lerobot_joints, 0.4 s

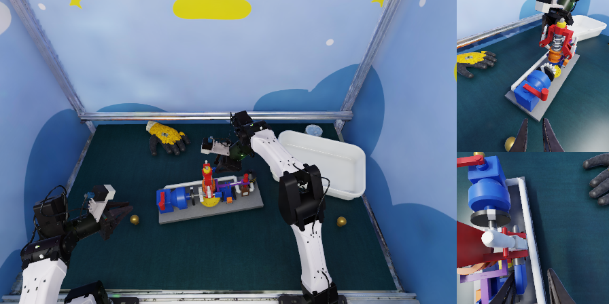R joints 23 129 117 -61 -36 -62, 428 -26 131, 1 63 -77, 100 -1 0, 32. L joints 17 42 32 -31 55 35, 234 236 195, 65 -65 -38, -71 -71 0, 16. Camera -125 -58 883, 64 -1 -77, -1 -100 0
{"right_j1.pos": 22.5, "right_j2.pos": 128.7, "right_j3.pos": 117.0, "right_j4.pos": -60.9, "right_j5.pos": -35.9, "right_j6.pos": -62.1, "right_grip.pos": 33, "left_j1.pos": 17.4, "left_j2.pos": 42.2, "left_j3.pos": 31.9, "left_j4.pos": -31.3, "left_j5.pos": 55.2, "left_j6.pos": 35.4, "left_grip.pos": 17}

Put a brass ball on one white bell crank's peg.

{"right_j1.pos": 21.1, "right_j2.pos": 128.0, "right_j3.pos": 118.1, "right_j4.pos": -63.5, "right_j5.pos": -36.3, "right_j6.pos": -63.8, "right_grip.pos": 54, "left_j1.pos": 17.4, "left_j2.pos": 42.2, "left_j3.pos": 31.9, "left_j4.pos": -31.3, "left_j5.pos": 55.4, "left_j6.pos": 35.4, "left_grip.pos": 16}
